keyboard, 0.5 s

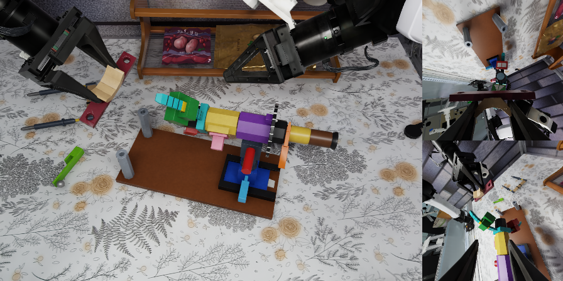R 43 332 365, -87 49 -2, 30 56 77, 50. L -155 344 357, 64 76 -6, 44 -31 85, 51. Camera 590, 1 81 59, 100 -1 0

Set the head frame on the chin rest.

R> x1 L> a5 f65 w22 k15 q6 l6 x41
